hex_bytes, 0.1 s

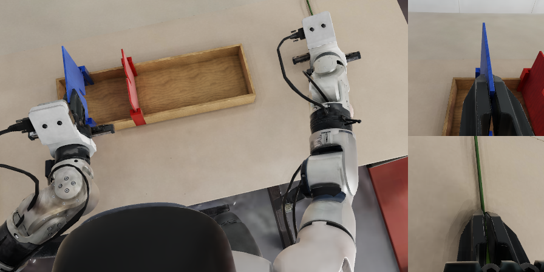R 249 671 397, 20 65 73, 90 -41 12, 3. L -218 551 235, -21 24 95, 98 0 21, 3. Camera 682, 0 96 29, 100 0 0

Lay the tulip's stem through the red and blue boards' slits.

800800800800800800FFF800800800800800800FFF
